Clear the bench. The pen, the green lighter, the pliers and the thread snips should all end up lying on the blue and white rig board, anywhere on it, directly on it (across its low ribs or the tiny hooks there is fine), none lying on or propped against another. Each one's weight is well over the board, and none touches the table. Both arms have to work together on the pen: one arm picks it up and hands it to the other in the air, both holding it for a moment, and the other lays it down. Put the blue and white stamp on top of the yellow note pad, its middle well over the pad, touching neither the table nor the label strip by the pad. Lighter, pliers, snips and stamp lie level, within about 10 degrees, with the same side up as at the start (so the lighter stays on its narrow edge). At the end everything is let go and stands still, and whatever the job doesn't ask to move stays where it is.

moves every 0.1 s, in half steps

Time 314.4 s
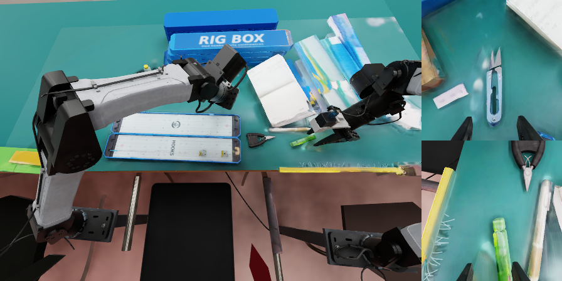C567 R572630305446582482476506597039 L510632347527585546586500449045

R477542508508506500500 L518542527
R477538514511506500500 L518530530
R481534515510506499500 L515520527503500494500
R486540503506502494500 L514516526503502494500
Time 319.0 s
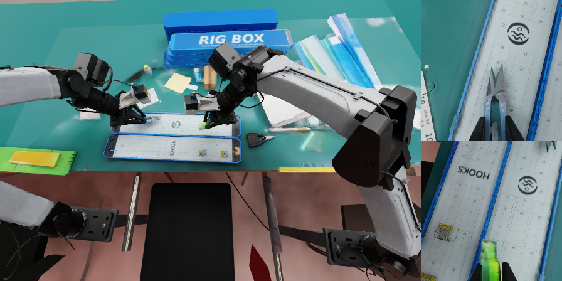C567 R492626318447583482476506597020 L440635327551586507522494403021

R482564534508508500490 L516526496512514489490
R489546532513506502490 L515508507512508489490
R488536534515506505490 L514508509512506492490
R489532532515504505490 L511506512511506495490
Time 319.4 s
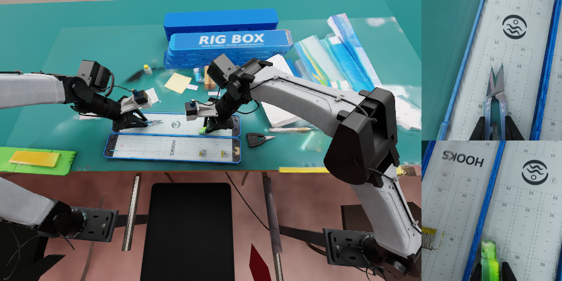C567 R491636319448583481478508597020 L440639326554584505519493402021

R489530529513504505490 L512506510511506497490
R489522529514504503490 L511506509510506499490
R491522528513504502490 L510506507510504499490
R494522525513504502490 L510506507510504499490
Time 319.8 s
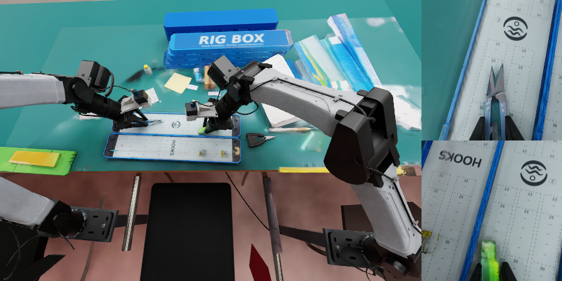C567 R490637319447583481478507597020 L441639326555583505519494402021

R495520527511504500490 L510506507510504499490
R497520525513504499490 L508506506508504500490
R497520525513504499490 L508506506508504500490
R497520525513504499490 L508506506508504500490
R497520525513504499490 L508506506508504500490
R495506518513504499514 L508500506508504500514
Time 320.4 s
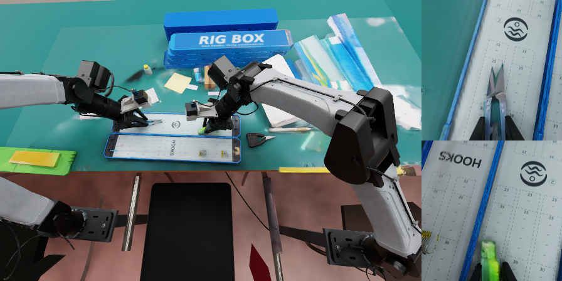C567 R490637319446582481477507597021 L441639326555583506519494402021

R497494511513504499505 L508494506508504500511
R497484511513502499512 L508490506508504500520
R500500500500500500500 L500500500500500500511
L500500500500500500507
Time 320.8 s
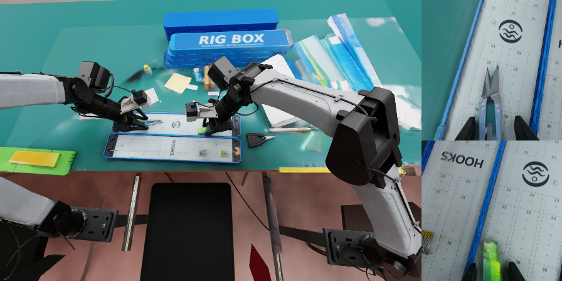C567 R490637318446582481477507597032 L441638325557582504518492402040

L497498503
hold
L499496501
L499496501
R497486506 L500466500
R497472506 L500436500
R505464511508500500505 L503396500497498503500
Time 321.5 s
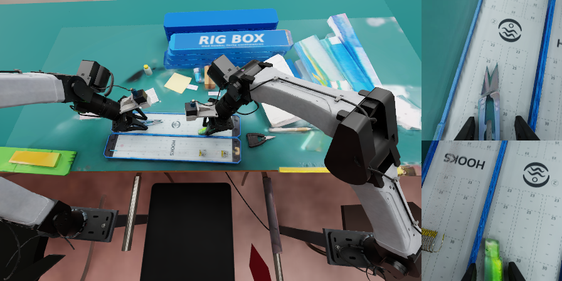C567 R490635318447582480477509597034 L441637325556583502519490402041

R515464516517502500505 L506356500492494500500
R532474522518502502507 L517344486476486498500
R546472531520502503505 L523352464456478500500
R543484534520500503500 L534380434438472501500
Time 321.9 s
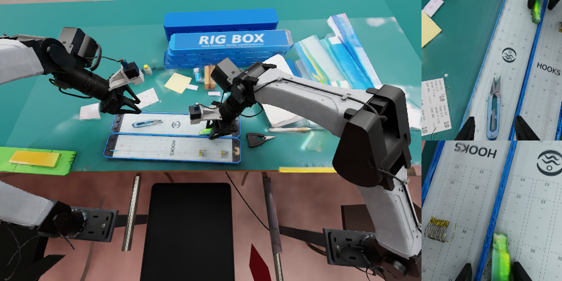C567 R494636316449583478477511597041 L442617329555584500526483405041

R537492542520502506500 L544398416428470500500
R525498537518502505500 L550418408431472500505
R519508537518502502500 L552426409438474499505
R516512537518504499500 L550432419456482498500
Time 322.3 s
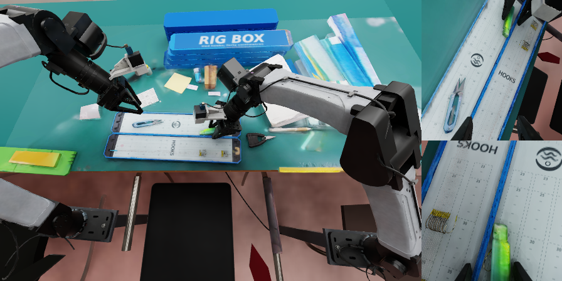C567 R496636316445581478475510596042 L449608319554582483538458418045

R516518537518504496500 L548436432473488495500
R516522537520504495500 L534448451486492494500
R515524536520504495500 L519452468496494493500
R515524536520504495500 L510452479500496492500
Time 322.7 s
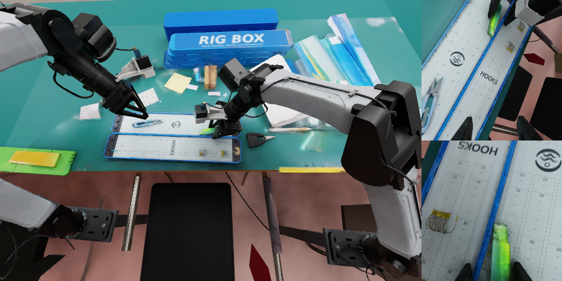C567 R496636316444580478475509596042 L453607314553581476542451424045

R515524536520504495500 L509454480503498492500
R515524536519504493500 L509454480503500492500
R515524536519504493500 L507454482504500490500
R515524536519504493500 L507454482504500490500
R515524536519504493500 L507454482504500490500
R515524536519504493500 L509454480504502490500
R515524536519504493500 L509454480504502490500
R515524536519504493500 L509454480506502492500
R515524536519504493500 L509454483506500492500
R515524536519504493500 L509454483506500492500
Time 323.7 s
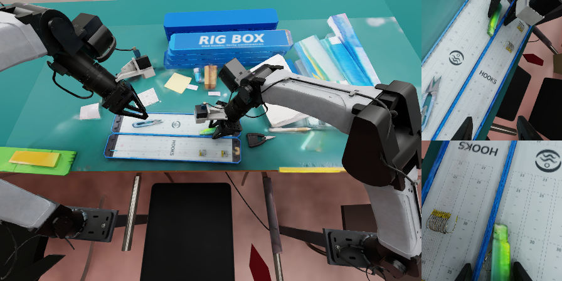C567 R496636316444580478475509596042 L453606314553581476543450425045

R515524536519504493500 L509454483506502492500
R515524536519504493500 L509454483506502492500
R515524536519504493500 L509454483507502490500
R515524536519504493500 L509454483507502490500
R515524536519504493500 L509454483507502490500
R515524536519504493500 L509454483507502490500
R515524536519504493500 L509454483507502490500
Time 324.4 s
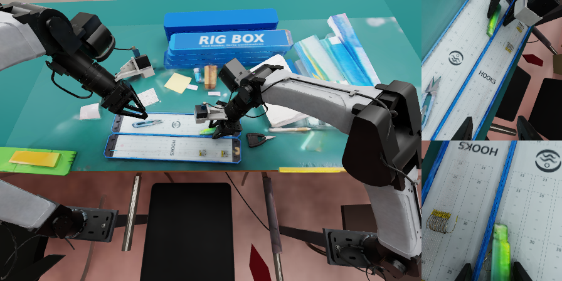C567 R496636316444580478475509596042 L453605314554581477542450424045

R515524536519504493500 L507460485506502492500
R515524536519504493500 L506474489503502494500
R515524536519504493500 L506488494
R515524536519504493500 L504496499
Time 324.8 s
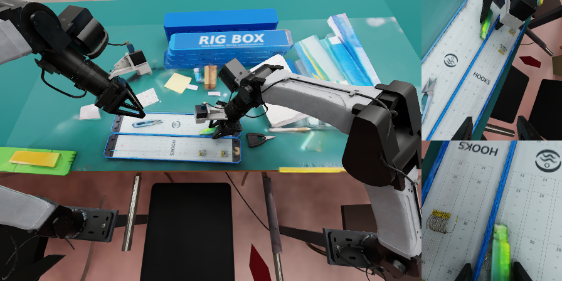C567 R496636316444580478475509596042 L454601312556580478541450423045

R515524536519504493500 L503498500
R515524536519504493500 L504498502
R515524536519504493500 L503498503
R516498537519504493500 L503498503
R515474536519504493500 L503498503
R518456539519504493500 L503498503
R519440543519506493500 L503498503
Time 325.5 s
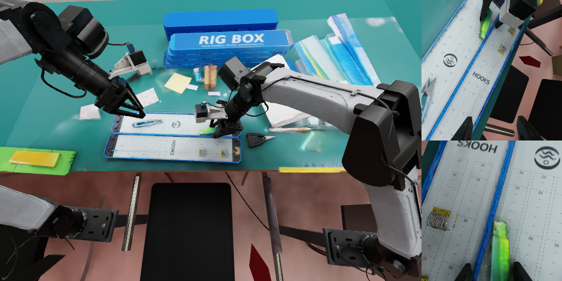C567 R497635317446581479476509597042 L454601312556580478541450423045

R519444549518504496500
R522456549516504499500
R522482543514502497493
R519508537513502499493
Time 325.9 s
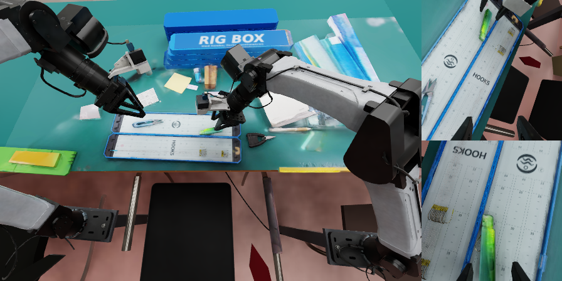C567 R498630320446582482477506597039 L454600312556580478540451423045

R512528530511502497500
R508542526511502497500
R508540526510502499500
R508528526511502500500
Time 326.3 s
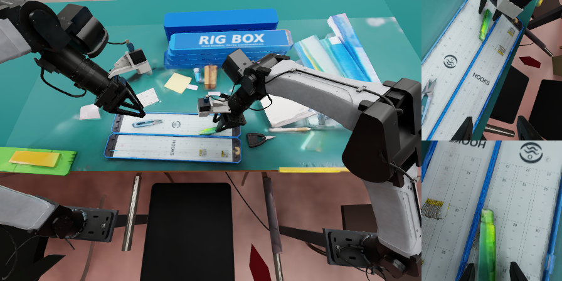C567 R499634320447583481477508597036 L454600312556580478540451423045

R505512528514502500500
R504504530514502500500
R504502530514502500500
R505502528514502500500
R505502528514502500500
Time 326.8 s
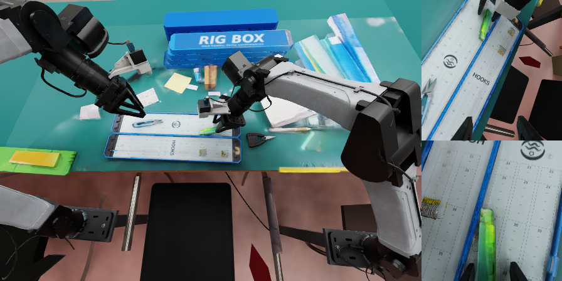C567 R499635320447582481477507597036 L454601312556580478540450423045

R505502528514502500500
R505502528513502502500
R506502527511502500500
R507500524511502500500
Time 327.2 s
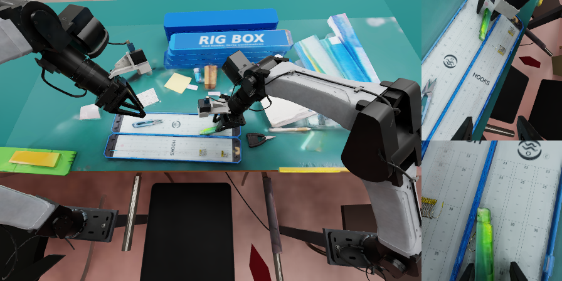C567 R499635321446583482477506597036 L454601312556580478540450423045

R504500521510502499500
R504500521510502499500
R504500518508502500500
R504500518508502500500
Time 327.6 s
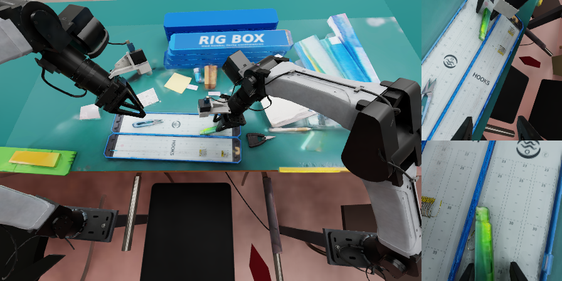C567 R499635322447583483477505597036 L454601312556580478540450423045

R504500518508502500500
R504500518508502500500
R504500518508502500500
R504500518508502500500
R504498516507500502500
R503498511
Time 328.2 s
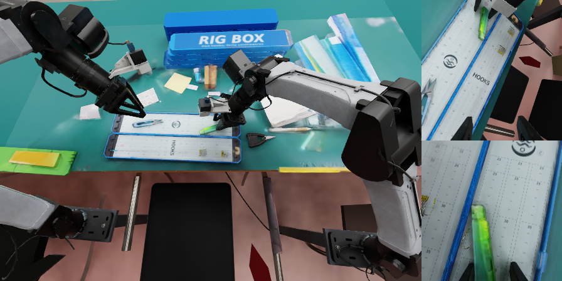C567 R500636323447583485477503597036 L454601312556580478540450423045

R501496507
R500496503
hold
hold
R500500497
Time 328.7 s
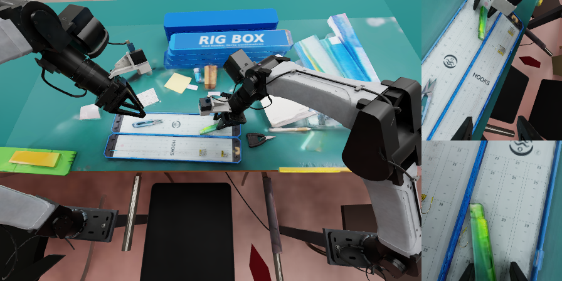C567 R500636324446583485477502597036 L454601312556580478540450423045

R500506494
R500510494
R497508497
R497512497
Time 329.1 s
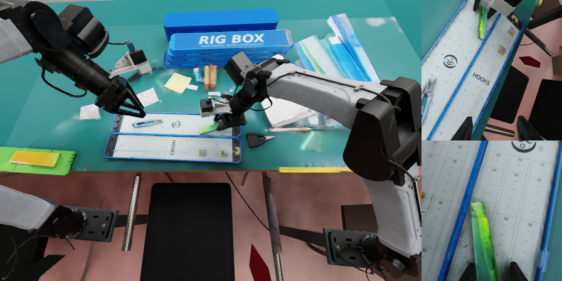C567 R500637323445582485477503597036 L454601312556580478540450423045

R499516499
R500516500
R500516500
R500516500503502494500
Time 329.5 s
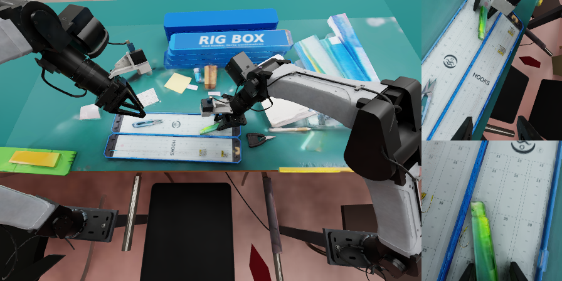C567 R500637323445582485477503597036 L454601312556580478540450423045

R500514500503502494500
R500516500503502494500
R500516500503502494500
R500514500503502494500
R500516500503502494500
R500516500503502494464
R500514500503502494464
R498514504504502496480
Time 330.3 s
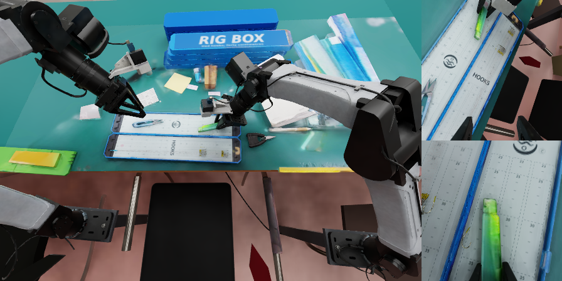C567 R500637323444581484477504597021 L454601312556580478540450423045

R498514504506502494480
R498514504506502494480
R498478504506502494490
R500442503506502494490
R498412504517498500490
R499386501528496506490
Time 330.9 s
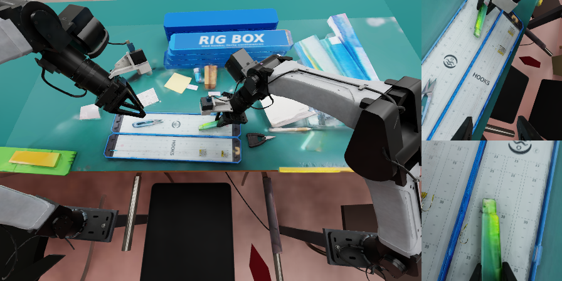C567 R501635324446583486478502597020 L454601312556580478540450423045

R496382496545490515490
R492384494563484523490
R482398495574480529490
R473410504580478532490
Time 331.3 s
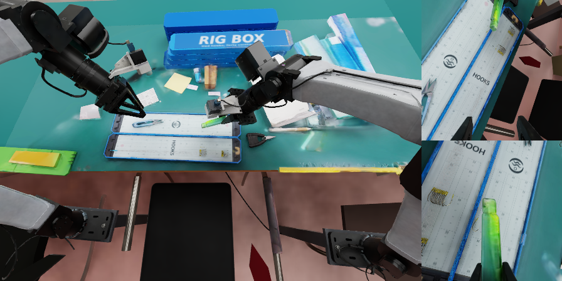C567 R504623321442582500473481594020 L454601312556580478540450423045

R469414508584478533490
R467410509587480536490
R467402504590480539490 L521492496500500500505
R463392499591480540490 L544486494500500500505
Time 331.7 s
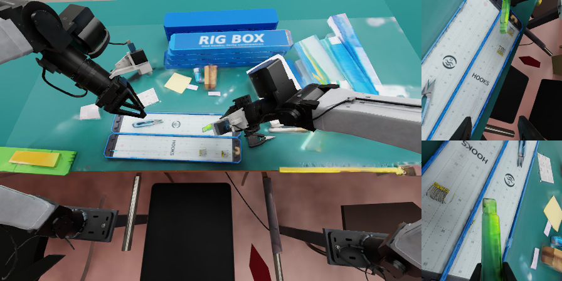C567 R504620318433572518467450580020 L455601312556580478540450423047

R463390491584482539490 L579476490
R465390484577484537490 L598472492
R468400484557490528490 L615478496499492501500
R472408488541494522490 L622486497499488501500
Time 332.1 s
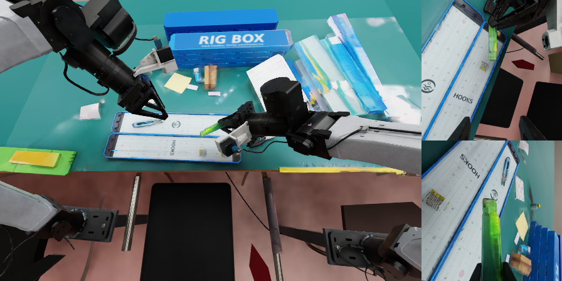C567 R502614313424557531467425558020 L470596308556579475535450421049

R475420499528498518490 L608516500499486501500
R483434502519498515490 L592540504500486503500
R487448501514500512490 L566552511501484504500
R489454500512500510490 L553560515503486503500
